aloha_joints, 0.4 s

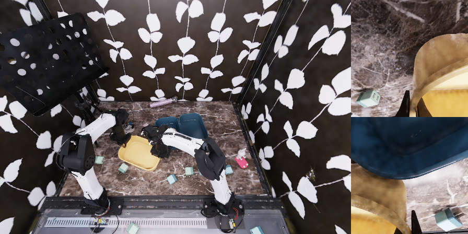R joints 53 116 95 -65 -2 69, 238 20 78, 0 8 -100, -29 -95 -8, 8. L joints -9 105 82 -73 1 12, 305 248 80, -14 1 -99, -36 -93 5, 8. Camera -125 -61 875, 64 0 -77, 0 -100 0
[-0.163, 1.828, 1.433, -1.278, 0.017, 0.205, 0.09, 0.918, 2.022, 1.661, -1.135, -0.037, 1.211, 0.09]

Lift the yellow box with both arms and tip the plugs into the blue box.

[-0.156, 1.847, 1.382, -1.240, 0.042, 0.243, 0.00, 0.908, 2.036, 1.618, -1.098, -0.065, 1.219, 0.00]
